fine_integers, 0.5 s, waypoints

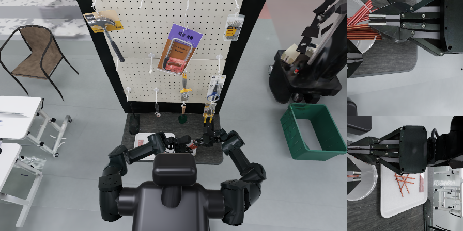R 469 -136 130, 0 82 -58, 100 0 0, 3. L 422 -102 95, -1 -71 -70, -100 2 0, 3. Camera -160 -28 1394, 56 3 -83, 3 -100 -2
46867,-13577,13046,-16492,-16488,-8570,345,42246,-10161,9459,17326,-17731,7294,319

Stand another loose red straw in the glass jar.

46958,-13136,12510,-16496,-16423,-8634,2412,42249,-10145,9464,17336,-17737,7277,0
